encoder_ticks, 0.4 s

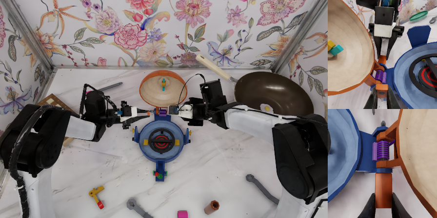R joints 20 114 70 -5 -22 -69, 445 -73 60, 45 56 -70, 85 -4 52, 24. L joints -11 126 59 51 68 43, 418 67 87, 17 -98 -11, -88 -10 -46, 15. Camera 8 8 696, 58 -1 -81, 0 -100 1
2276,3343,2848,1992,1795,1264,24,1926,3484,2716,2627,2827,2533,15

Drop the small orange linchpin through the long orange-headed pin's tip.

2276,3343,2848,1992,1795,1264,0,1913,3506,2751,2653,2814,2517,0
